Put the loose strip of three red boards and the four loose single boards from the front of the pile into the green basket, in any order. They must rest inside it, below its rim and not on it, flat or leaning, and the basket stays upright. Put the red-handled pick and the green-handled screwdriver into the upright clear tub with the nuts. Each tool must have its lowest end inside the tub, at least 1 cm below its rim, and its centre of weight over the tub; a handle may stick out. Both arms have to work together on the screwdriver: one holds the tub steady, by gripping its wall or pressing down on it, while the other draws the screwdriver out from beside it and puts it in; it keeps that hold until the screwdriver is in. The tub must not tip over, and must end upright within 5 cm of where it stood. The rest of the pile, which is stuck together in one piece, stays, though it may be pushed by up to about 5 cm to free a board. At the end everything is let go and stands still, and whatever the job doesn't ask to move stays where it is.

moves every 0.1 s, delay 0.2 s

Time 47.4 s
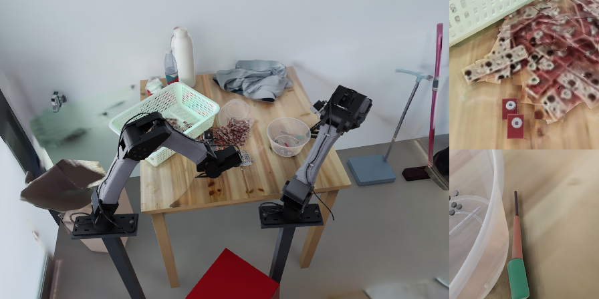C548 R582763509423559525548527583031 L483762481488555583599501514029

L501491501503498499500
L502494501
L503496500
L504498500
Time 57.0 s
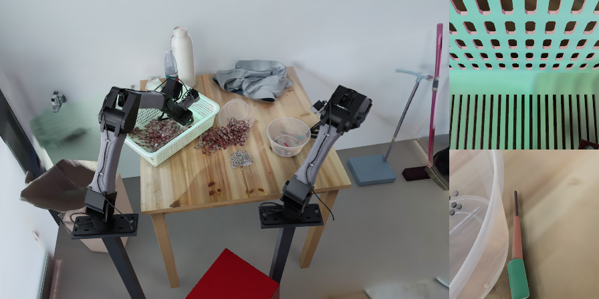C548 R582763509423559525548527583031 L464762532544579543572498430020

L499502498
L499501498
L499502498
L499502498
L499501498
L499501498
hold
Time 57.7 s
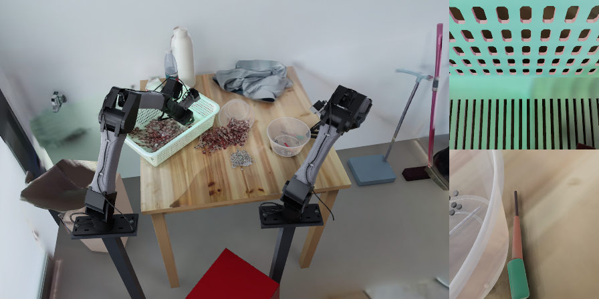C548 R582763509423559525548527583031 L464762532545578543571497430020

hold
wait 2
L501480497501495500500
L502462494502490500500
L502436489504484499500
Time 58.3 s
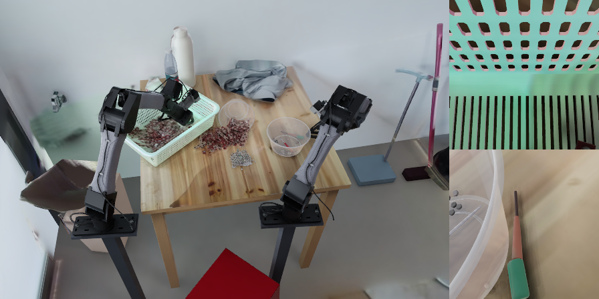C548 R582763509423559525548527583031 L464762531545579543571497430020

L506409485507479498500
L512399472509475497500
L514406460509471497500
L515435442507469498517
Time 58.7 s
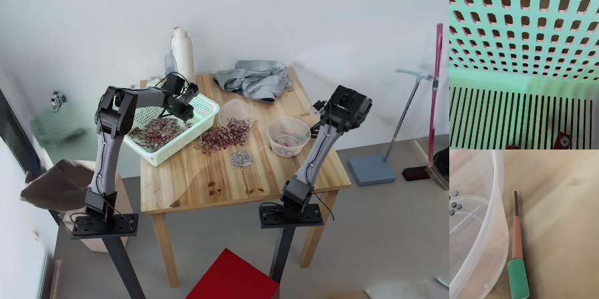C548 R582763509423559525548527583031 L466749529539577550580499440020

L514462430505467499517
L511488425504466499509
L509497427506465499500
L504514438509463498490
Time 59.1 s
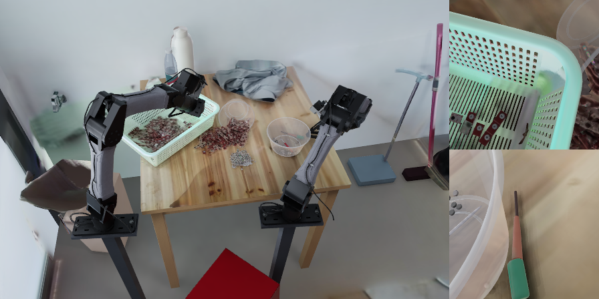C548 R582763509423559525548527583031 L475730513531571563590500456036

L500525448512461497490
L492542465513461497494
L489560479513462498500
L485564489511468500500
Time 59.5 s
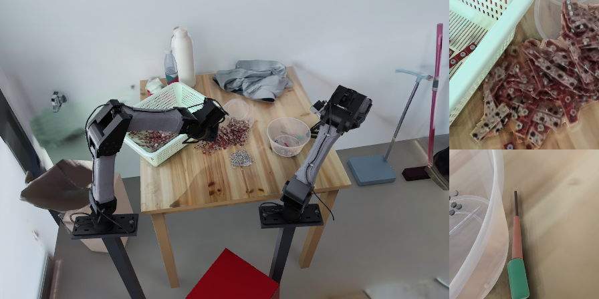C548 R582763509423559525548527583031 L484737487512569572599500483027

L486554494511473499500
L491522499511482497500
L496501502510488497500
L498490504509493498500
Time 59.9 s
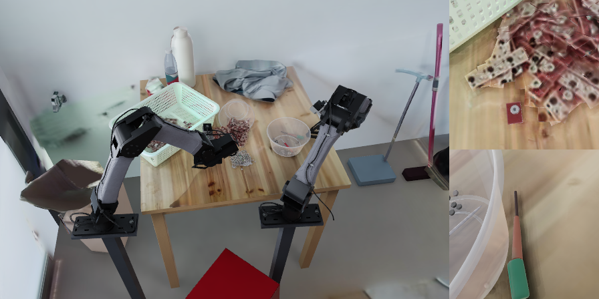C548 R582763509423559525548527583031 L482760481490566575599503510027

L498490504507495499500
L499491503506497501500
L499492503505498501500
L500493502505498502500
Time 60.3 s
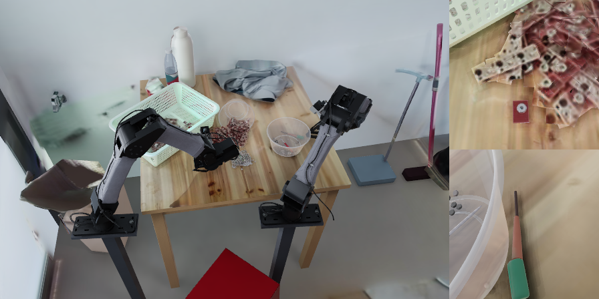C548 R582763509423559525548527583031 L481761482488564576599499517027

L501494501503499501500
L501496501
hold
hold
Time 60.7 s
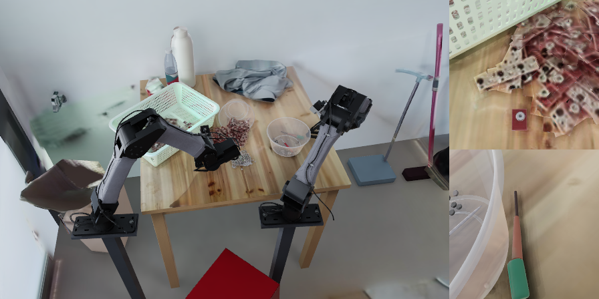C548 R582763509423559525548527583031 L481758482487560579598497519027

L499501500
L499502500
L498502500
L498502499
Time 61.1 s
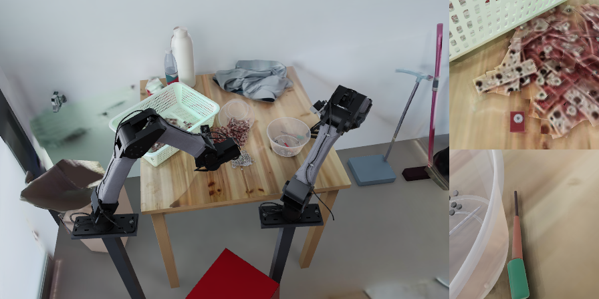C548 R582763509423559525548527583031 L481758482487559580598497519027

L498502499
L498502499
L499502500
L499501500
L497508505501499501500
